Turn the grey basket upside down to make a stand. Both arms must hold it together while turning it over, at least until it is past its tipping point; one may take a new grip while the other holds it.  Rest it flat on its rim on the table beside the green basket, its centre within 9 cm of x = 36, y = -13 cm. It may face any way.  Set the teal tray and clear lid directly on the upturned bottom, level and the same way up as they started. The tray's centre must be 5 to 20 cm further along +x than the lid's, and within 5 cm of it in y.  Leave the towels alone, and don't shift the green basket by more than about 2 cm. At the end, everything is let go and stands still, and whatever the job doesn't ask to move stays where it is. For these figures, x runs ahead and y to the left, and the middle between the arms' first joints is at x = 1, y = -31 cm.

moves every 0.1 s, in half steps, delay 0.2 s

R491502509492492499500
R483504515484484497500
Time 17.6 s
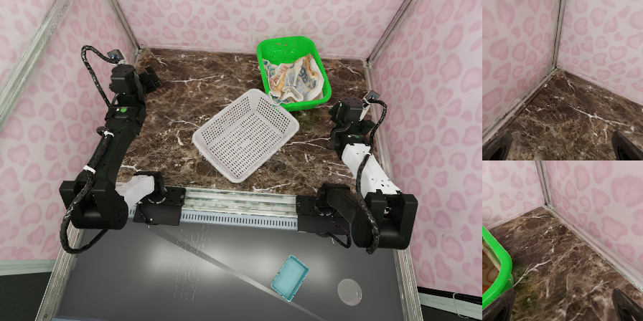C567 R601675370555543571576508436097 L411652394471533590592483536097

R466508529470468496492
R453500540461456495492
R439500543457444495490
R433508538452438496494
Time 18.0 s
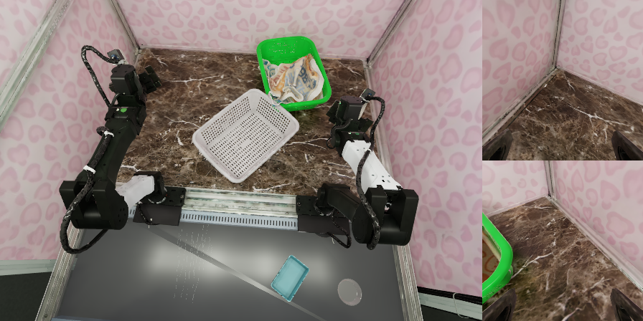C567 R597677374546553571584499447089 L411652394471533590592483536097

R424516526450434498492
R419518521450432500495
R415516511452430502492
R412514505454428506494
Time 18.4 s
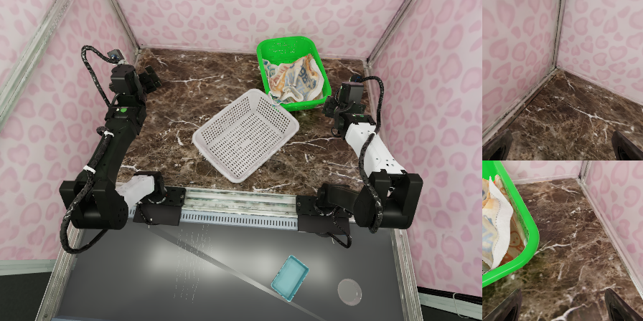C567 R588678380525569568596489475079 L411652394471533590592483536097

R411510497456426508491
R409508491457426512494
R404502484459424515491
R400498478459424519493
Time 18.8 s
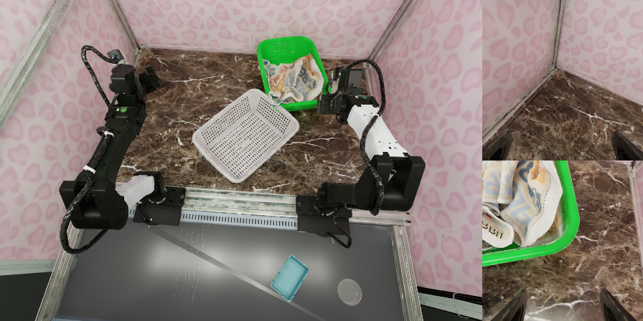C567 R577679382502582557599491510068 L411652394471533590592483536097

R395494470464424525490
R391490465464424529493
R380486460467424535490
R372482458469424539494
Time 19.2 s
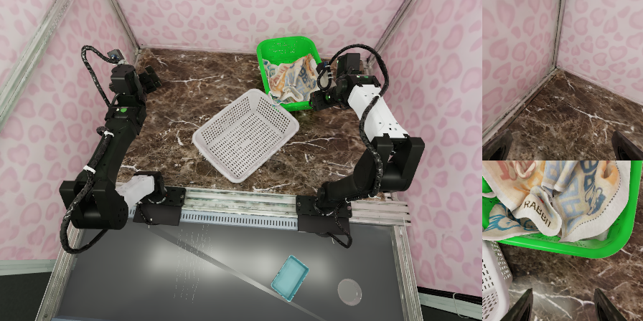C567 R564677382477589540590504543056 L411652394471533590592483536097

R368498461475440534495
R369514467478458528500
R389524471484476519500
R412524483489488515500
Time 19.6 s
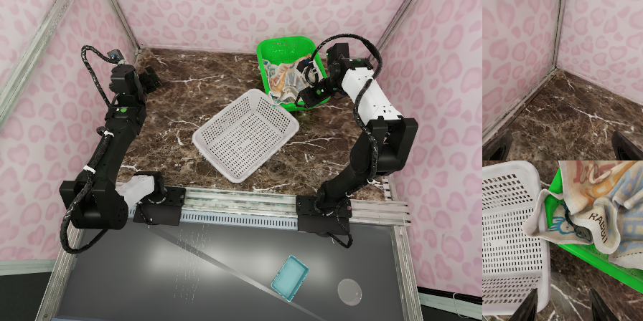C567 R546677380457588521573520566050 L411652394471533590592483536097

R449516492493498511500
R473514494493502509500
R485510493493502507500
R489510491493500507500
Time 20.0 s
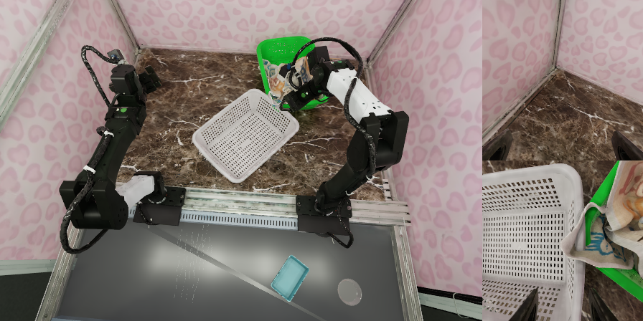C567 R539679379454587519570522568050 L411652394471533590592483536097

R489510489493500507500
R489510489491498507500
R489510489491498507500
R489508489492498505500
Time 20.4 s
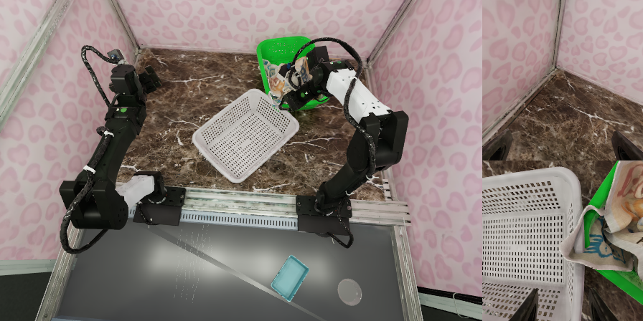C567 R539679379454587520570522568050 L411652394471533590592483536097

R489508489492500505500
R491506489492500505500
R491506489492500505500
R491506489492498505500
R491506489492498505500
R505524488492500505500
R519540484492500505500
R517566485492500505500
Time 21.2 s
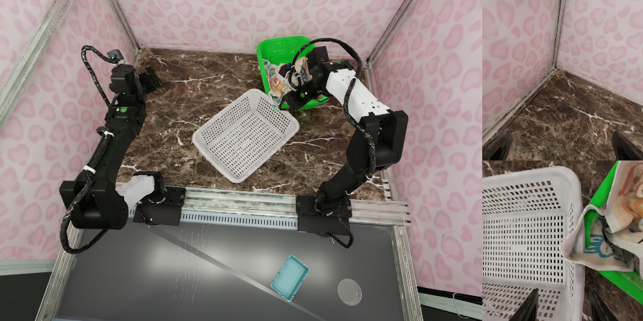C567 R539680379454586519570523567050 L411652394471533590592483536097

R509576489495498506500
R496580496498496506500
R490584501501496508500
R492568505501496508500 L504508506490504503500
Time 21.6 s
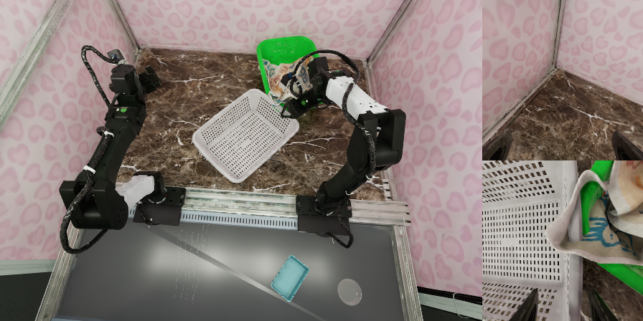C567 R542691377454588516571525566050 L411652394471533590592483536097

R492550505503498508500 L509516513480508506500
R493522507503498508495 L518528523461518509495
R492508503503498508495 L527524530451526514495
R479496484498498506490 L532522525445532515490
